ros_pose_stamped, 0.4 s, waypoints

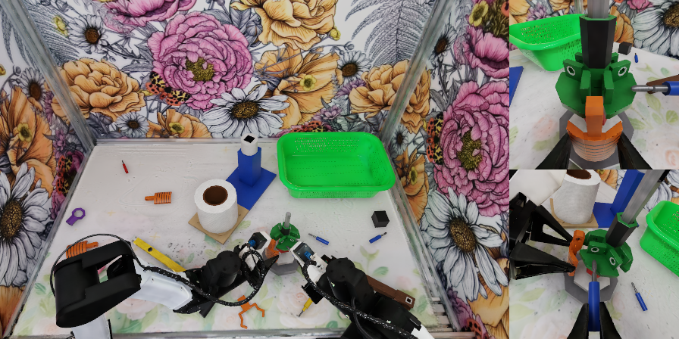R 178 -179 138, 74 44 -50, 62 -75 26, 11. L 226 -98 94, 60 -74 -30, -77 -63 1, 44. Camera -145 -50 876, 65 -1 -76, -2 -100 0
right_pose: {position: {x: 0.1783, y: -0.1786, z: 0.1376}, orientation: {x: -0.793, y: -0.352, z: -0.495, w: 0.058}}
right_gripper: {position: 0.0105}
left_pose: {position: {x: 0.2263, y: -0.0979, z: 0.0938}, orientation: {x: 0.731, y: -0.343, z: 0.532, w: 0.255}}
left_gripper: {position: 0.0435}

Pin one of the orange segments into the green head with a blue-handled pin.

right_pose: {position: {x: 0.1825, y: -0.1765, z: 0.1396}, orientation: {x: -0.792, y: -0.354, z: -0.494, w: 0.056}}
right_gripper: {position: 0.0000}
left_pose: {position: {x: 0.2310, y: -0.1063, z: 0.0878}, orientation: {x: 0.733, y: -0.350, z: 0.527, w: 0.251}}
left_gripper: {position: 0.0000}
